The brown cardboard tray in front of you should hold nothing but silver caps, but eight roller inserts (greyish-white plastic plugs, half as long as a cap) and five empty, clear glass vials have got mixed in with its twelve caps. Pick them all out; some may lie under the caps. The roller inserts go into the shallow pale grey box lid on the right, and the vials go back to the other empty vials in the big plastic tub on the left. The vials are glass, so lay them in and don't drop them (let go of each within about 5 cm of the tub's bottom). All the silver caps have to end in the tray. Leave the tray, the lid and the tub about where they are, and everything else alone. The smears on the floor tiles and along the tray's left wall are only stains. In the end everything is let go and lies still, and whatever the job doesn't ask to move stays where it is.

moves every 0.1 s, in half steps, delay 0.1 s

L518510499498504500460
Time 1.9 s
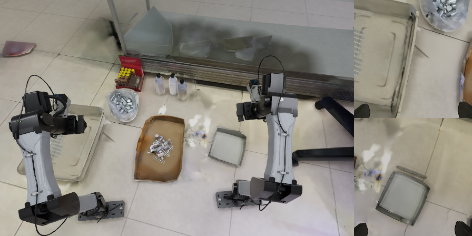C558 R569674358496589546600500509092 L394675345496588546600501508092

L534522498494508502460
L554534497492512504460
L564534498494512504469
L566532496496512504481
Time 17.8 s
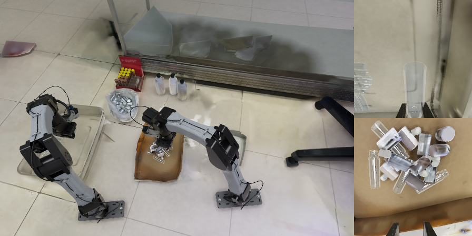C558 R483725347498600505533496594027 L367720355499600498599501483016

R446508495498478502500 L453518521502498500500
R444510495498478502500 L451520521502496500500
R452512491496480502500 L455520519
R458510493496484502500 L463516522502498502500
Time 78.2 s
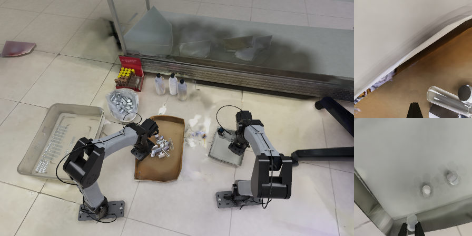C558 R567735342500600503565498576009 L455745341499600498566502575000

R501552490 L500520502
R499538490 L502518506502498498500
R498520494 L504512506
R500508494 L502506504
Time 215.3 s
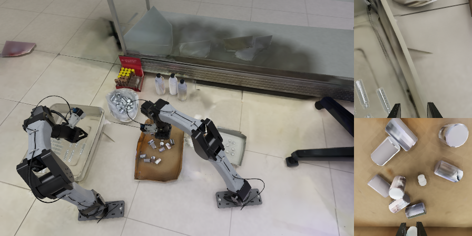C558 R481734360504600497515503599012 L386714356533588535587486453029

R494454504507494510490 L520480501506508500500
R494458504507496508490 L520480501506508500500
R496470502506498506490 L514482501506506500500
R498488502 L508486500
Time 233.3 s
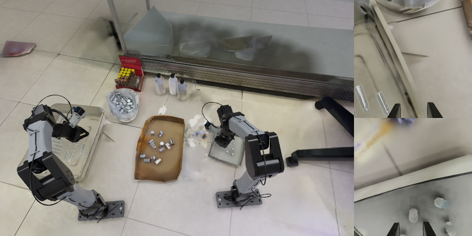C558 R554742353499600502564500577026 L389711356534587537586488450029

R500386504
R497362522514502501500
R497366522514502501500
R499404512508502500500
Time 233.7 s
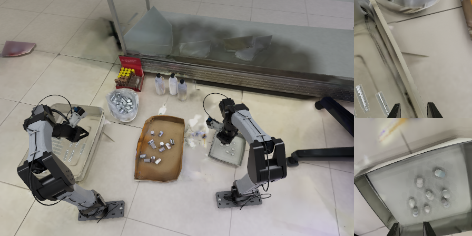C558 R554728351499600498565502576026 L389711356534587537586488450029

R499432510508502500500
R500462506506502500500
R500478504
R500486504
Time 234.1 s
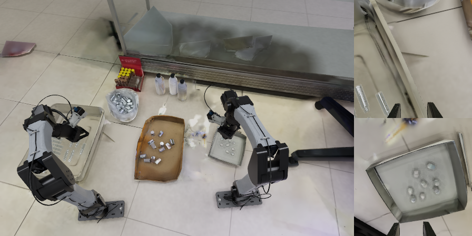C558 R554715352499600500565501576026 L389711356534587537586488450029

R500488502
R500488502
R500488502
R500490502
R500492502
hold
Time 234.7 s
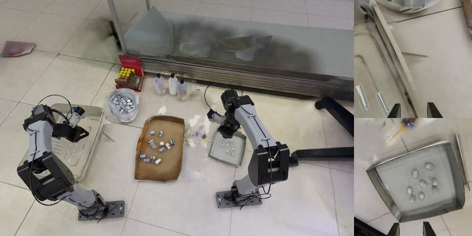C558 R554714353499600501565500576026 L389711356534587537586488450029

hold
hold
hold
hold
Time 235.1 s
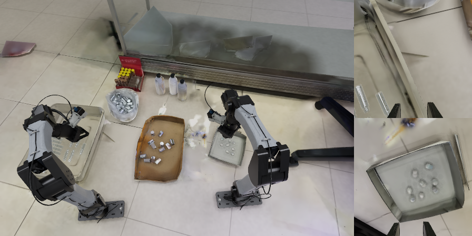C558 R554714353499600502566500575026 L389711356534587537586488450029

hold
hold
hold
hold
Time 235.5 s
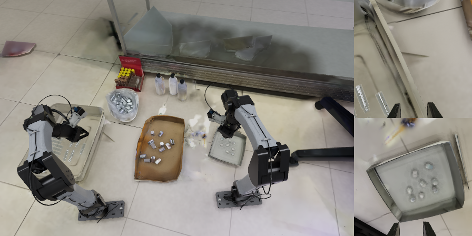C558 R554714353499600502566500575026 L389711356534587537586488450029

hold
hold
hold
hold
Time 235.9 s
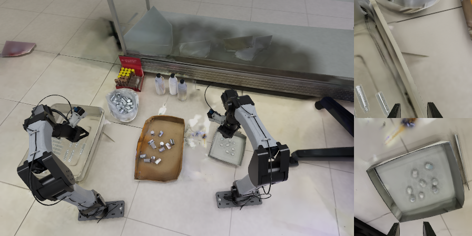C558 R554714353499600502566500575026 L389711356534587537586488450029

done
